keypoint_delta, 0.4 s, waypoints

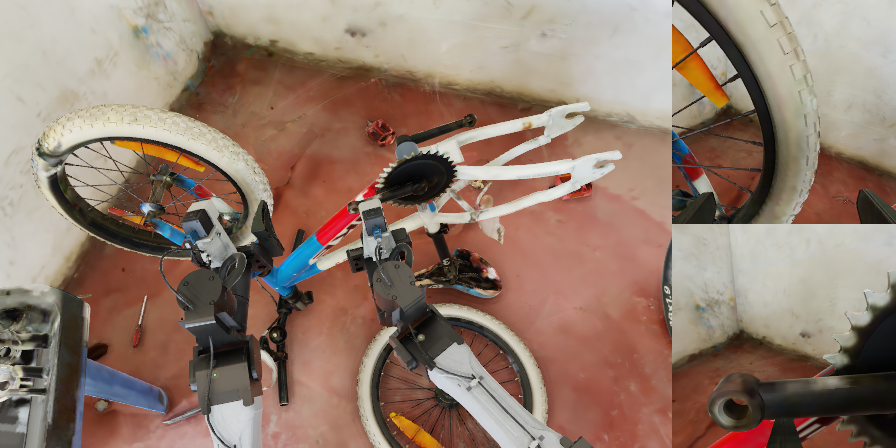R -51 695 460, -20 -6 98, 98 -2 20, 0. L -243 606 418, 0 -2 100, 98 -18 -1, 85. Camera 1117, -13 84 53, 99 15 0

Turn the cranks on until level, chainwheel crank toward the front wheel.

R500494498498495500497496500 L502485540503483499497499501
